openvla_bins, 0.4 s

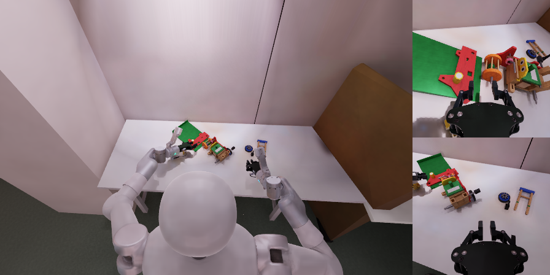R 240 134 1094, -19 -33 93, 98 -18 13, 14. L -84 43 1303, 68 -22 70, 73 25 -63, 35. Camera 1109, -1 -63 -78

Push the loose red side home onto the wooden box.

128 128 128 128 128 128 50 114 125 140 149 105 157 134
